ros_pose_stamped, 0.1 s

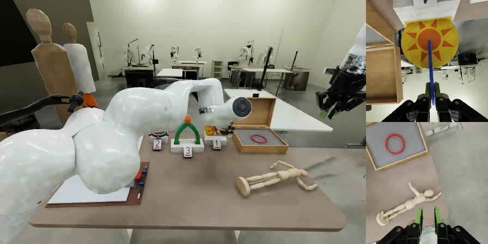R 431 -545 323, 17 -5 -98, -29 -96 0, 21. L 675 -198 203, 87 -1 -49, 3 100 2, 6. Camera -87 5 555, 89 0 -46, 1 -100 1
right_pose: {position: {x: 0.4315, y: -0.5454, z: 0.3233}, orientation: {x: 0.985, y: -0.148, z: 0.086, w: 0.013}}
right_gripper: {position: 0.0212}
left_pose: {position: {x: 0.6747, y: -0.1978, z: 0.2032}, orientation: {x: 0.019, y: 0.863, z: 0.003, w: 0.504}}
left_gripper: {position: 0.0057}

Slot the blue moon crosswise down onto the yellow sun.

right_pose: {position: {x: 0.4312, y: -0.5453, z: 0.3231}, orientation: {x: 0.985, y: -0.148, z: 0.086, w: 0.014}}
right_gripper: {position: 0.0253}
left_pose: {position: {x: 0.6750, y: -0.1977, z: 0.2031}, orientation: {x: 0.019, y: 0.863, z: 0.002, w: 0.504}}
left_gripper: {position: 0.0027}
